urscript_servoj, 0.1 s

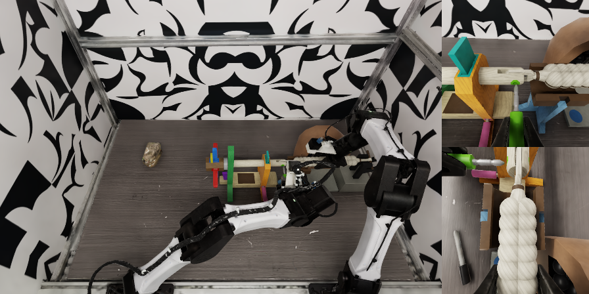R joints -11 121 107 -79 -33 -104, 409 -286 138, 6 54 -84, 99 3 10, 39. L joints -68 135 111 -24 -58 -46, 335 -163 137, 91 1 -42, 1 -100 2, 13. Camera -126 59 882, 63 0 -78, 0 -100 0
servoj([-0.1864, 2.1092, 1.8692, -1.3751, -0.5819, -1.8210]) # right
rq_move(146) # right
servoj([-1.1824, 2.3568, 1.9287, -0.4117, -1.0188, -0.8044]) # left
rq_move(218) # left

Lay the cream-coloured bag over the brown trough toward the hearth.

servoj([-0.1812, 2.1172, 1.8777, -1.3900, -0.6001, -1.8235]) # right
rq_move(189) # right
servoj([-1.1795, 2.3595, 1.9336, -0.4171, -1.0168, -0.8014]) # left
rq_move(255) # left
